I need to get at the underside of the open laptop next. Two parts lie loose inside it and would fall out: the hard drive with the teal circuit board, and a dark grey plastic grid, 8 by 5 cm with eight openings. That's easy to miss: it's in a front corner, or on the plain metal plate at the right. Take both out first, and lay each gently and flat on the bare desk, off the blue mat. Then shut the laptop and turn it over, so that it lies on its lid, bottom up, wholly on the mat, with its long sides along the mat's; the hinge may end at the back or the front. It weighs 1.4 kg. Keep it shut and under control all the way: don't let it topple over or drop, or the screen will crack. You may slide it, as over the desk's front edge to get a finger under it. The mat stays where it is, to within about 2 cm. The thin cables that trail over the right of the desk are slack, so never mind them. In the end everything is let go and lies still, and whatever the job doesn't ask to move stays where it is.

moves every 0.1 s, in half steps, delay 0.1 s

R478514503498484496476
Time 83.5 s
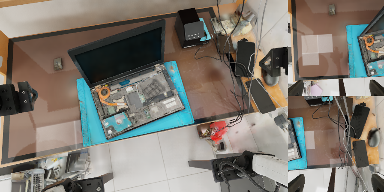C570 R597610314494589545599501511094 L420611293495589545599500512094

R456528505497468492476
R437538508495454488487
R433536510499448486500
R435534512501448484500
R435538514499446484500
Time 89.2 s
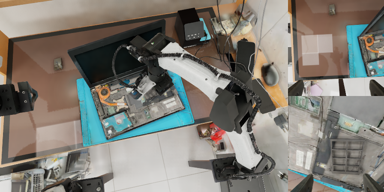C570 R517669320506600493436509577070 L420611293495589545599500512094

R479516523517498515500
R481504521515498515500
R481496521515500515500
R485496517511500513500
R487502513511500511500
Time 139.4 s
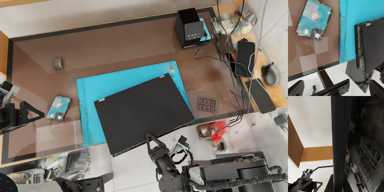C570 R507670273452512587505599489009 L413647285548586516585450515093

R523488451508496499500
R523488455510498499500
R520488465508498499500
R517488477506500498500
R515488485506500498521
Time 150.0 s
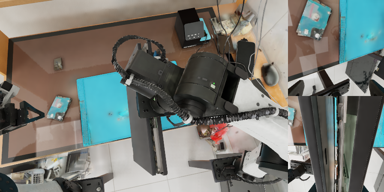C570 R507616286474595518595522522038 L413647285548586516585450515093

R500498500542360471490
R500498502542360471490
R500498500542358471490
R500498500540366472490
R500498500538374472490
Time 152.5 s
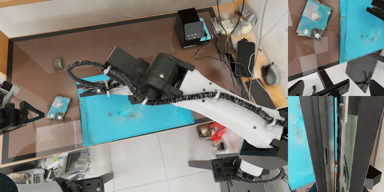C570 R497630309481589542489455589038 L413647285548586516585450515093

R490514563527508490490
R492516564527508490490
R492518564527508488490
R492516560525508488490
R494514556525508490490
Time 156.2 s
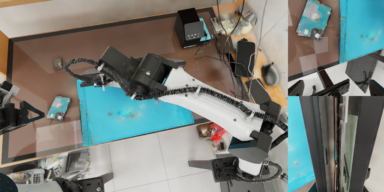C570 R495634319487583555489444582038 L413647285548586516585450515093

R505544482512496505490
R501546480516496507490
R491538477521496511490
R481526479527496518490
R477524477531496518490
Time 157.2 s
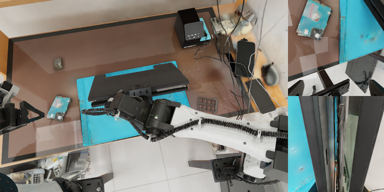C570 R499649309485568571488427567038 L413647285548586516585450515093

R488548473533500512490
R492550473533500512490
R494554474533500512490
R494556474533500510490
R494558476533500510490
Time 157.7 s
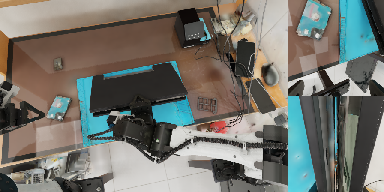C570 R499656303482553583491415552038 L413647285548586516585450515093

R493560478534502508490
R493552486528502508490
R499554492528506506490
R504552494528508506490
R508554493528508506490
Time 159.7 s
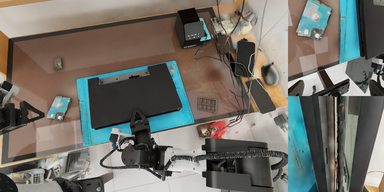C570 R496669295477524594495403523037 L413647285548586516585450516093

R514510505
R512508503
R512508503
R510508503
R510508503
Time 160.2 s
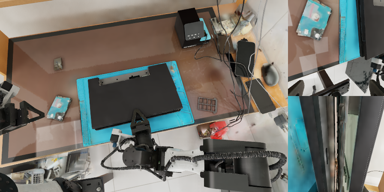C570 R497670295477523595495403522038 L413647285548586516585450516093

R510506503
R510506503
R508506502
R508506502
R508506502
R508506502
R508506502
R506506502
R506506502
R506506502
R506506502
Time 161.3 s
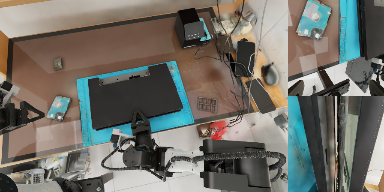C570 R497670295478522595496403522038 L413647285548586516585450516093

R504506502
R504506502
R504506502
R504506502
R502504502
R502504502
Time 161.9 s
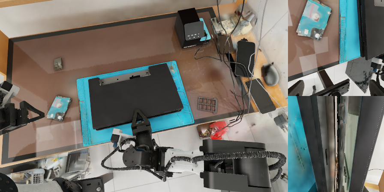C570 R498670295478522595496403522038 L413647285548586516585450516093

R502504502
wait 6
R494502500
R488502499
R488502499500500498540
R486500499500498500540
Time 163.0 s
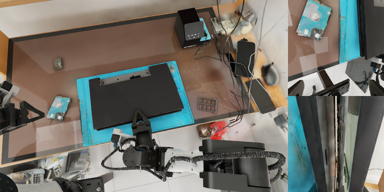C570 R498670295480522595497402522041 L413647285548586516585450516093

R482498499498496496540
R474498492499490490518
R472494492499488488513
R470494492499486484505
R471496490497486484500
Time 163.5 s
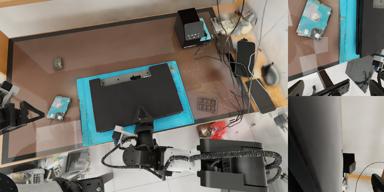C570 R500671296484520597504402521094 L413647285548586516585450516093

R470498492497486486500
R473498490497486488500
R474502492489486489500
R476506495481488489500
R480508493475490490500
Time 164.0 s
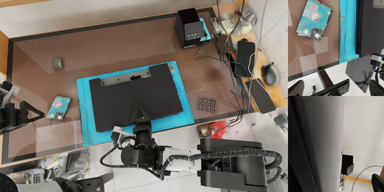C570 R499671296483523596495403522094 L413647285548586516585450516093

R485506491470492492500
R491506483466490494500
R495504478464490494500
R498506468464490494500
R499506458466490494500
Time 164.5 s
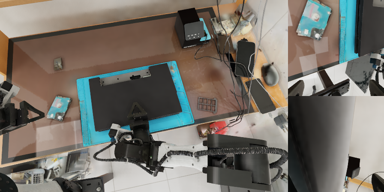C570 R497673298485536592491407536094 L413647285548586516585450516093

R503506454472490494500
R505506448476490493500
R508506444478490493500
R508504442480490493500
R510496433484488493500
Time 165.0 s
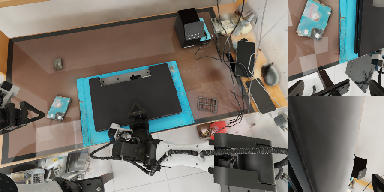C570 R497673296486545588492411545094 L413647285548586516585450516093

R515488423486488493500
R520460411488490493500
R524432407490492493500
R538410410493496490500
R560420414495498478500
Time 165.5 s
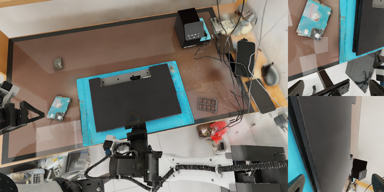C570 R493662284477547585498412548094 L413647285548586516585450516093

R570468440496500468500
R570508464496500462500
R567534484498500462500
R559536490498498464500
R549534489498498468500
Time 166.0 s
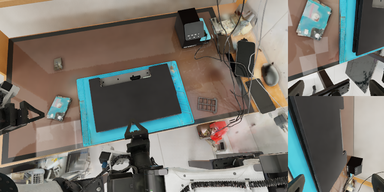C570 R494651276476548585500413549094 L413647285548586516585450516093

R547532489498496470500
R543530491498498472500
R539528492498498474500
R531522492497496478500
R520518493497496484500
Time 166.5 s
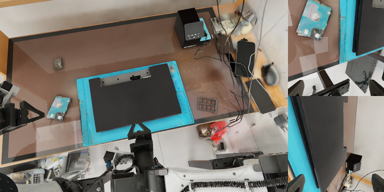C570 R498653276481549585493413549094 L413647285548586516585450516093

R512512495497498490500
R504504496
hold
hold
R496498500
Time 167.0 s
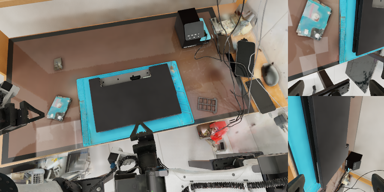C570 R501655275484551584487414550094 L413647285548586516585450516093

R496498500
R496496500
R496496500
R496496500
R496496500
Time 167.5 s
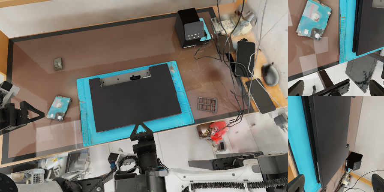C570 R501656275484552584487414550094 L413647285548586516585450516093

R496496500
R496496500
R496496500
R496496500
R496498500
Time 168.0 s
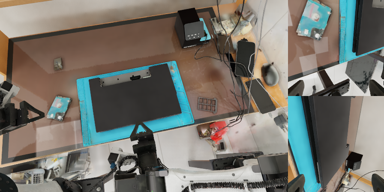C570 R501656275484552584487414550094 L413647285548586516585450516093

R496496500
R496498500
R496498500
hold
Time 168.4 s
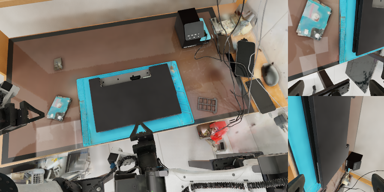C570 R501655275484551584487414550094 L413647285548586516585450516093

done
